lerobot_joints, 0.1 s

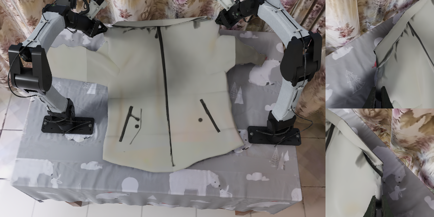R joints 23 104 95 -50 -20 -19, 394 -166 190, 30 51 -81, 76 -64 -11, 9. L joints -5 83 66 -43 34 24, 339 278 179, 37 -60 -71, -67 -70 24, 9. Camera -449 10 1144, 43 2 -90, 5 -100 0
{"right_j1.pos": 23.3, "right_j2.pos": 104.0, "right_j3.pos": 95.0, "right_j4.pos": -50.0, "right_j5.pos": -20.2, "right_j6.pos": -18.9, "right_grip.pos": 10, "left_j1.pos": -4.9, "left_j2.pos": 83.1, "left_j3.pos": 66.3, "left_j4.pos": -42.8, "left_j5.pos": 34.3, "left_j6.pos": 23.9, "left_grip.pos": 10}

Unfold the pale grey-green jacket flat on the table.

{"right_j1.pos": 23.8, "right_j2.pos": 106.7, "right_j3.pos": 97.4, "right_j4.pos": -49.8, "right_j5.pos": -22.8, "right_j6.pos": -19.0, "right_grip.pos": 0, "left_j1.pos": -3.0, "left_j2.pos": 79.8, "left_j3.pos": 64.1, "left_j4.pos": -43.1, "left_j5.pos": 31.8, "left_j6.pos": 24.8, "left_grip.pos": 0}
